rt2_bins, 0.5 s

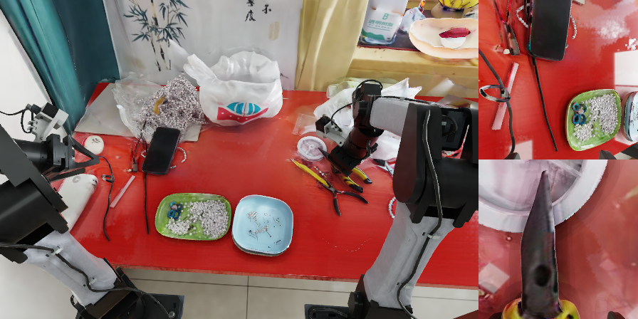R 388 -245 24, 20 0 -98, 69 -71 14, 65. L 250 348 160, 41 -56 -72, 0 -79 62, 53. Camera -120 3 699, 60 4 -80, 6 -100 0

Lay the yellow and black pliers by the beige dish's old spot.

0 134 129 131 129 124 128 73 128 128 128 128 128 128 107
